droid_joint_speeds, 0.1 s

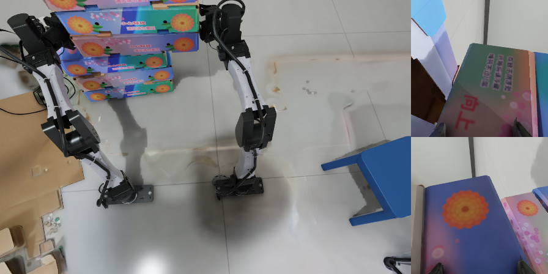R joints 8 106 106 -12 -22 92, 551 -92 383, 85 50 -19, -22 0 -98, 58. L joints 24 112 112 -15 50 -83, 545 331 376, 89 -43 -17, 18 0 98, 56. Camera -151 -40 987, 37 -6 -93, -7 -100 4

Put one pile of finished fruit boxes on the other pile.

[0.41, 0.56, 0.79, -0.20, 0.28, 0.04, 0.38, 0.39, 0.43, 0.61, -0.18, 0.18, 0.03, 0.39]
